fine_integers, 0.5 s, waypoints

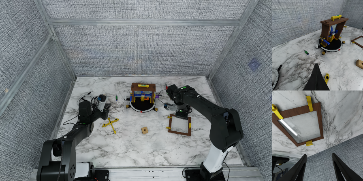R 320 -245 115, 10 -42 -90, 90 -35 27, 62. L 367 221 141, 76 -54 -36, -58 -82 -1, 0. Camera -119 60 885, 63 0 -78, -1 -100 0
32034,-24492,11479,22799,14688,-2051,6235,36730,22096,14138,22309,-7167,15356,0

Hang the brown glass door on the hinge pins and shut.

28079,-27305,8890,22275,17294,-5275,6164,36729,22082,14154,22299,-7173,15358,0
